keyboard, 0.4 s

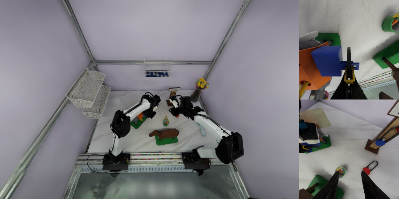R 202 702 471, -40 73 56, 82 1 57, 49. L -2 760 428, -5 100 5, 78 7 -62, 5. Camera 892, 1 77 63, 100 -1 0

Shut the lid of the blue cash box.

L> a1 f2 s1 x5
